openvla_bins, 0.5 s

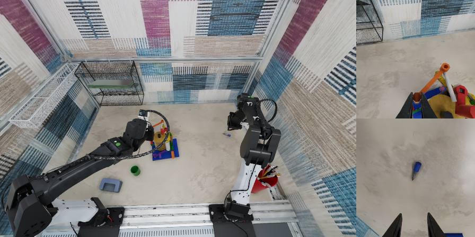R 318 53 836, -10 53 85, -17 83 -53, 33. L -149 42 701, 17 -34 93, 98 13 -13, 10. Camera 794, -1 -62 -78

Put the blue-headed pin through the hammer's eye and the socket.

142 131 141 116 162 147 94 128 128 128 128 128 128 0
